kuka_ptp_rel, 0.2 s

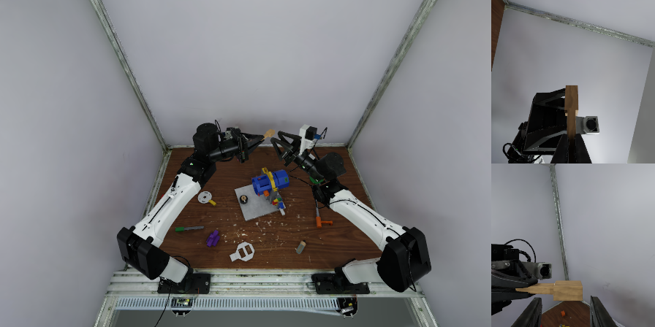R joints 25 80 62 40 -22 17, 368 -53 446, 61 72 33, 79 -60 -15, 45. L joints -26 86 90 -5 39 -102, 355 10 456, 41 -91 -2, 20 7 98, 7. Camera -130 49 910, 64 2 -77, 0 -100 -2

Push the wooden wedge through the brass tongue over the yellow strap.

R: PTP_REL {A1 0.37, A2 0.83, A3 1.04, A4 -0.24, A5 0.33, A6 -0.15}
R: GRIP(45.8)
L: PTP_REL {A1 0.02, A2 -0.02, A3 -0.16, A4 -0.01, A5 -0.06, A6 0.11}
L: GRIP(0.0)
